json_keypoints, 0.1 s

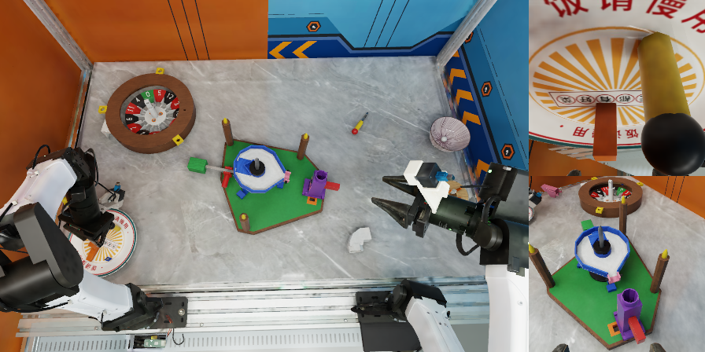R 213 -214 274, 50 76 -42, 83 -55 0, 44. L 173 439 62, -47 21 -86, -40 -91 0, 39. Camera 33 21 837, 36 -1 -93, -3 -100 0
{"right": {"points": [152.4, -304.6, 324.7, 185.9, -196.2, 274.2, 239.6, -231.9, 274.4]}, "left": {"points": [229.9, 413.9, 164.6, 161.5, 411.5, 61.7, 185.5, 465.8, 61.6]}}

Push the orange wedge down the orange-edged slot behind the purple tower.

{"right": {"points": [152.4, -304.6, 324.6, 186.0, -196.2, 274.2, 239.6, -231.8, 274.4]}, "left": {"points": [228.0, 419.0, 153.9, 161.5, 418.7, 49.7, 186.1, 471.9, 50.4]}}
